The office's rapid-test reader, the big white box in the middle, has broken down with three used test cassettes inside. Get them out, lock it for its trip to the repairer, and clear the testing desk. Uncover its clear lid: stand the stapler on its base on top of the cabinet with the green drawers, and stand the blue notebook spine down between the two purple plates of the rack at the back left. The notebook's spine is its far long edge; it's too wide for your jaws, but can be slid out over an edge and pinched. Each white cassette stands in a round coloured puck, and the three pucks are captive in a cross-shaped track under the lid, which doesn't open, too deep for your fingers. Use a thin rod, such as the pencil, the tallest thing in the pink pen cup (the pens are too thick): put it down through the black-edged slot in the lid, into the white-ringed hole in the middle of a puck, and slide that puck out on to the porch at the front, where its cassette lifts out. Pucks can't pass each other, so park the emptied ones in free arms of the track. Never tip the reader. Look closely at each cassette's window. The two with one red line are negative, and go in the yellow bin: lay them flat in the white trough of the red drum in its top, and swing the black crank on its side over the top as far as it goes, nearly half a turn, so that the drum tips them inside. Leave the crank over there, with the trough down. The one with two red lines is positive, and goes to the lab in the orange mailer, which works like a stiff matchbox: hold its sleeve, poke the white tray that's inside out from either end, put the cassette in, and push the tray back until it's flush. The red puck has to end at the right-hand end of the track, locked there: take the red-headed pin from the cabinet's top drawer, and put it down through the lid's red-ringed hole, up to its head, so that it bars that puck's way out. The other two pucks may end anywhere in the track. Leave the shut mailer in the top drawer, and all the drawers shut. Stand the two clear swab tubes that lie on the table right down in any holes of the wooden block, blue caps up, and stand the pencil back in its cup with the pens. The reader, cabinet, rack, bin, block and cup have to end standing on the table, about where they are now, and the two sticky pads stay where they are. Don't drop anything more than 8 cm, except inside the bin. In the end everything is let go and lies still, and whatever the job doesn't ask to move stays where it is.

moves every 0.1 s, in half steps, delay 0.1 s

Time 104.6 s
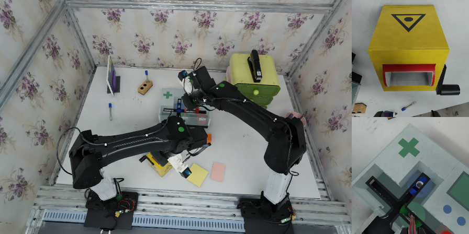C557 R507680389462578550579500561006 L483689329472593525431499427040

hold
R494512501498500498495
R490520502
R491530506495500497495
R493540507493500495495
R491542508493500493495
R489540506493502493495
R481532506493502495495
R473520506493502497495
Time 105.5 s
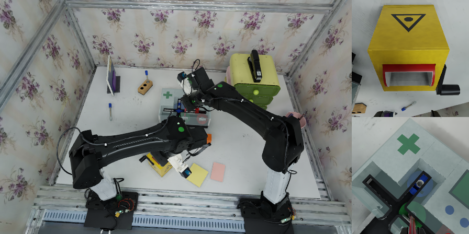C557 R507683389463579548579500561006 L483689329472593525431499427040

R462514506
R460514504495502497495
R464516503495502497495
R468520502495502495495
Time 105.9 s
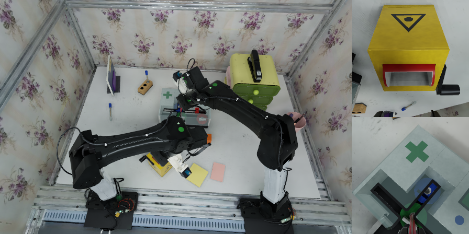C557 R501682390461579548578501562006 L483689329472593525431499427040

R480516502495504497495
R488512502497504496495
R500512502497504496495
R507512503497506496495
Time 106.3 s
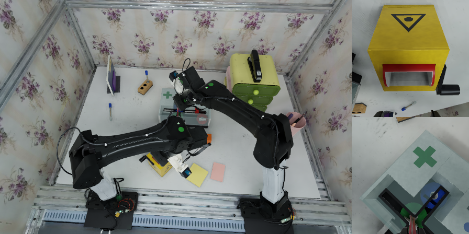C557 R498682390461579548578501563006 L483689329472593525431499427040

R505512493497506496495
R504512487499506496495
R503510485499504496495
R500502482
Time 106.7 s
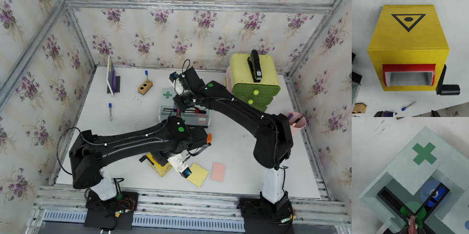C557 R499684389462580547579501562006 L483689329472593525431499427040

R498496482
R500496480
R500496480
R499496484
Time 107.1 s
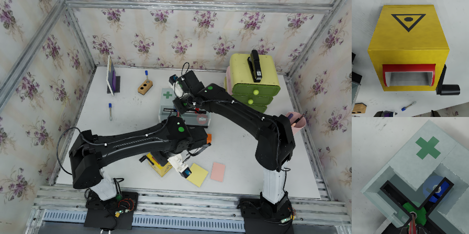C557 R499684386462580547578500562006 L483689329472593525431499427040

R500496490
R499496496
R499496496
R499496496
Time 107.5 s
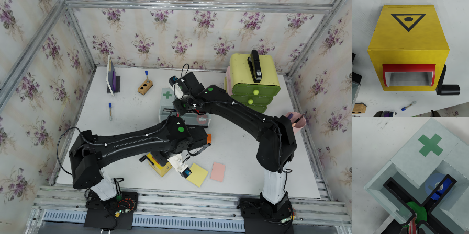C557 R499684385462580547578500562006 L483689329472593525431499427040

R499496496
R502496498
hold
hold
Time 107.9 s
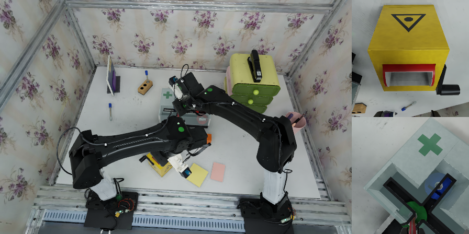C557 R499684385463580548579500561006 L483689329472593525431499427040

hold
hold
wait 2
L503496505504488489506
L506492511506476478506
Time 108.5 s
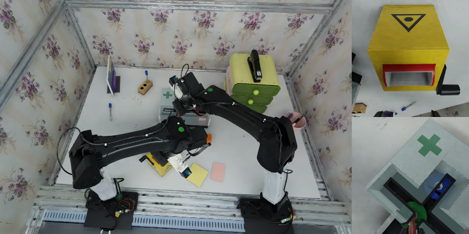C557 R499684385463579548579500561006 L483689329473593525431500427041

L509490514510466469500
L511490516509460465500
L511496516509458464500
L513502516509456464500
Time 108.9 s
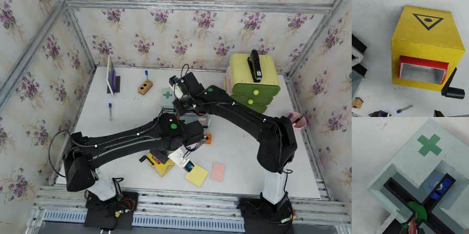C557 R499684385463579548579500561006 L485686332483595527442513419046

R500500480 L513506516507456464500
R498498462500502500495 L516504517509456464500
R497498444 L518506517509456462500
R494494442 L518506519509456462500
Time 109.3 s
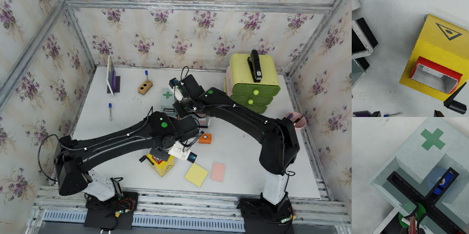C557 R499684381463580548579500561006 L486685334494595530462525411046

R496498458498502500495 L518508519508456460500
R495502475 L521508522510454459500
R498506488 L523508522510454459500
R502510489 L523508524510454457500
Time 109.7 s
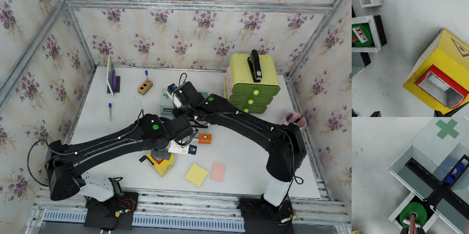C557 R498683373463580547579500562006 L487685335504594534485534407046

R504508497 L524508528512454457500
R504508501 L522510528512454457500
R504496501500500502495 L526508527514454456500
R506480501501500504495 L526508529514454456500
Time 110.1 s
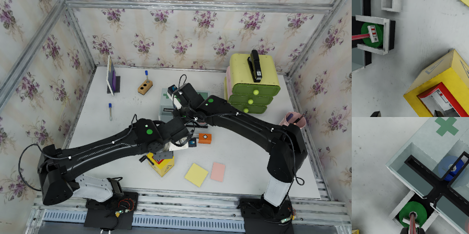C557 R498683373463580548579500561006 L490687337513591539510538408046

R512452500503500505495 L524506530514458458500
R518428496506500507495 L524504530513462463500
R520410496506500509495 L522502528514464467500
R515424501506500507495 L519498525511472473500
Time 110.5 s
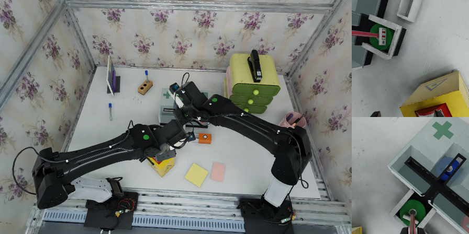C557 R499677371462578550579500561006 L492689340520587546533538414046

R539446500 L515500524511474475500
R564472495500498500495 L515500524513474475500
R586486491500498498495 L513502524513472473500
R567494490 L514500520512476477500
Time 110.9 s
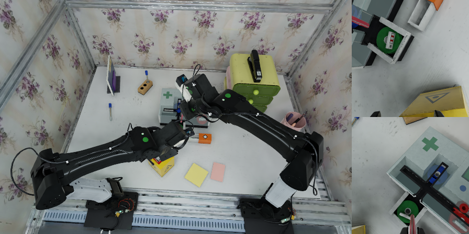C557 R506667371459574553580501559006 L493689342523583551546537419046

R561496490500494498495 L515498522511476475500
R561500490499492496495 L517498521513474473500
R574504485497492496495 L515502522513472473500
R560500492500494498495 L512500520512476477500
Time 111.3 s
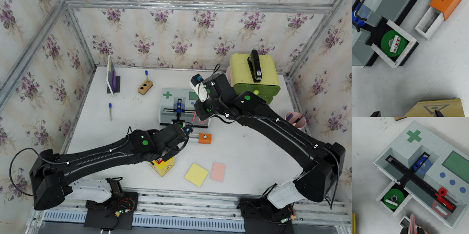C557 R518664370460573555581500559006 L494690343524580555557534426046

R559496490500492498495 L513496522511474475500
R563498487500490498495 L513496522513472473500
R574502485497490496495 L513500522513470473500
R559504488497492496495 L512498518512476477500
